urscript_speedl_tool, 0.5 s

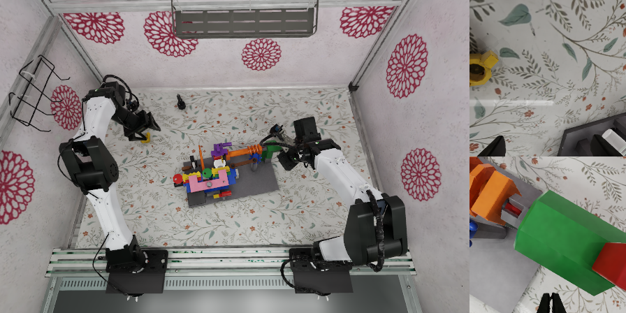R 157 788 385, -32 88 36, 75 -1 67, 0. L -341 811 499, 40 91 7, 86 -40 32, 69. Camera 905, -1 90 44, 100 2 0

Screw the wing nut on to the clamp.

speedl(in_tool([-0.002, -0.001, 0.000, 0.00, -0.01, 0.00]), a=5) # right
rq_move(255) # right
speedl(in_tool([0.046, -0.030, -0.006, 0.30, 0.16, -0.61]), a=5) # left
rq_move(60) # left
